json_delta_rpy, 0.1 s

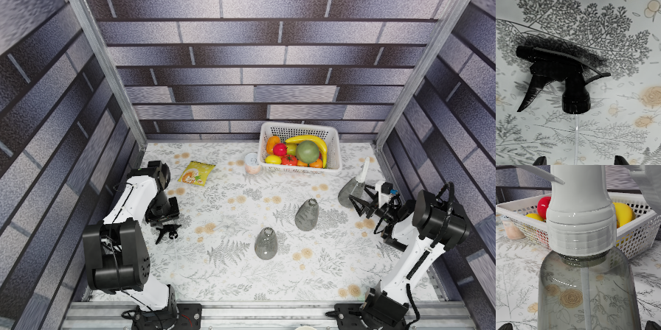R 393 -358 93, 78 63 -5, 63 -78 -7, 84. L 262 334 108, -4 -1 -100, 34 -94 -1, 46. Camera -121 66 884, 63 0 -77, 0 -100 0

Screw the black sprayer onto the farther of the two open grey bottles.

{"right": {"position": {"x": -11.1, "y": 1.0, "z": 3.7}, "rotation": {"roll": -0.2, "pitch": -0.2, "yaw": -0.1}, "grip": 0.88}, "left": {"grip": 0.48}}
